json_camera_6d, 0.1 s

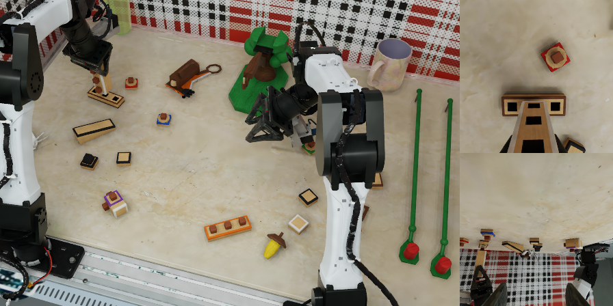R 46 -51 1122, -71 45 55, 0 77 -63, 50. L -321 -205 1275, 11 44 89, 90 34 -28, 31. Camera 952, 0 -64 -77
{"right": {"position": [0.046, -0.051, 1.122], "rotation": [0.708, 0.450, 0.544, -0.003, 0.773, -0.635], "gripper": 0.050}, "left": {"position": [-0.321, -0.205, 1.275], "rotation": [0.429, -0.829, 0.358, 0.897, 0.342, -0.282], "gripper": 0.031}}

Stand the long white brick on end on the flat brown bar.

{"right": {"position": [0.046, -0.051, 1.122], "rotation": [0.708, 0.451, 0.543, -0.004, 0.772, -0.636], "gripper": 0.050}, "left": {"position": [-0.322, -0.203, 1.278], "rotation": [0.433, -0.826, 0.361, 0.895, 0.346, -0.283], "gripper": 0.000}}
